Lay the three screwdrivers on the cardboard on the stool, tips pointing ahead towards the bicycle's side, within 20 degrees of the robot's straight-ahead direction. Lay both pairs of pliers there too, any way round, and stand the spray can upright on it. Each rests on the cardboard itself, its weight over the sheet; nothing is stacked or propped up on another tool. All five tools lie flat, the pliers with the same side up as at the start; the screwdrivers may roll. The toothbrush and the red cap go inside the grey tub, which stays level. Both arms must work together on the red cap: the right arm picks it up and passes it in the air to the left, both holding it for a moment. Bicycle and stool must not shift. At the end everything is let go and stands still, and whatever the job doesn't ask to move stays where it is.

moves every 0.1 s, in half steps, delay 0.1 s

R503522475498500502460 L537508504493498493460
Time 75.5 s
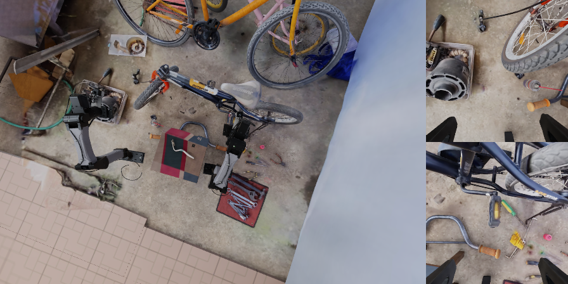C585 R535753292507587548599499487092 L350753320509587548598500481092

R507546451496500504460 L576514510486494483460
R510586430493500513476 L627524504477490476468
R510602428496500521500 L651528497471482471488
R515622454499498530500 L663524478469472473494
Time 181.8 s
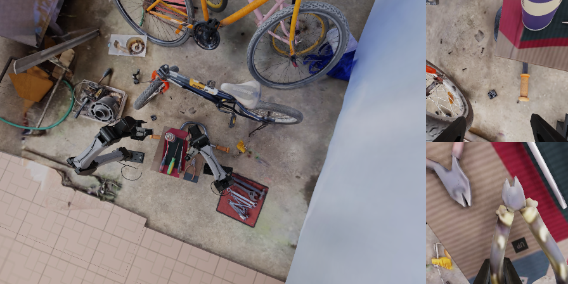C585 R477784261481597485425496566015 L401767291542587525497529404072

R503530490489502493490
R501526490489502493490
R503524488489502493490
R503522488487502493490
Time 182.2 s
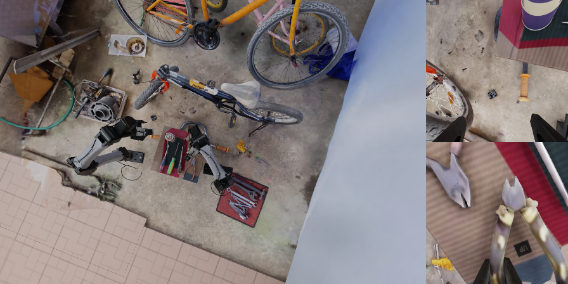C585 R477785262481597485425495566015 L401767291542587525497529404072

R502522486487504493490
R502522486487504493490
R503518488489502495490
R501512492492502497490
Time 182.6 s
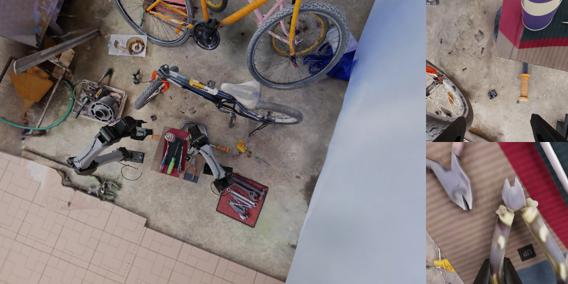C585 R477787260483597482425499566015 L401767291542587525497529404072

R500504496
hold
hold
hold
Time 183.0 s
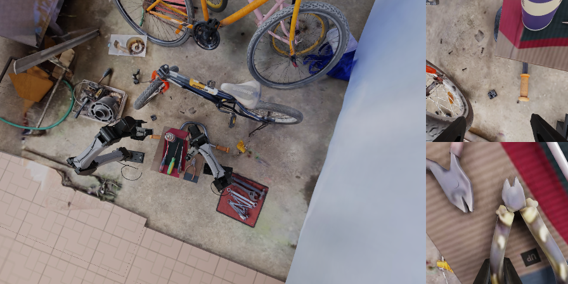C585 R477788260484597481426501567015 L401767291542587525497529404072

hold
R500500496500500500516
R500500498500500500516
R500500498500500500513
hold
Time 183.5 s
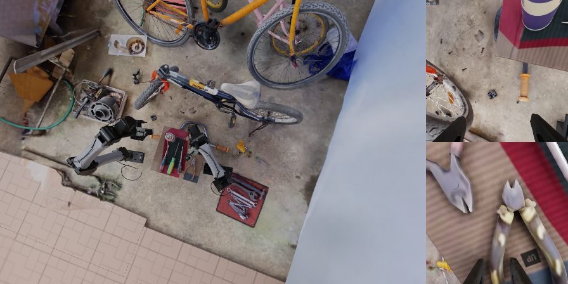C585 R477788260484597481426501567030 L401767291542587525497529404072

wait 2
R500486498
R500472500
R500442500511500511500
R498414500520500520500
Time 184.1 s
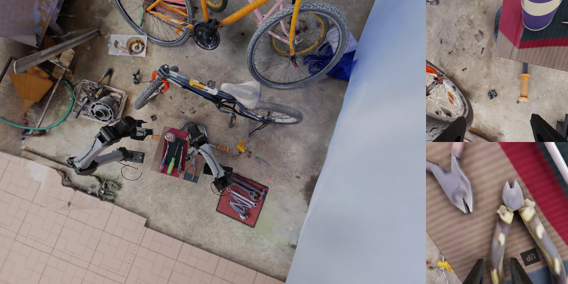C585 R476786261483597482426499567030 L401767291542587525497529404072

R501404508533514528500
R504400516544526533500
R506422538539550528500
R501442562533566520500
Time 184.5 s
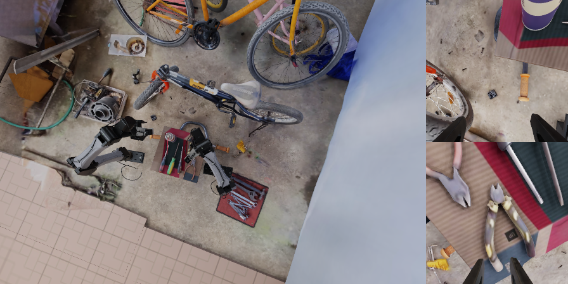C585 R477773261469595501434478572030 L401767291542587525497529404072

R496462585524580517500
R497470599522588514500
R503472598522588514500
R509476594519586512500
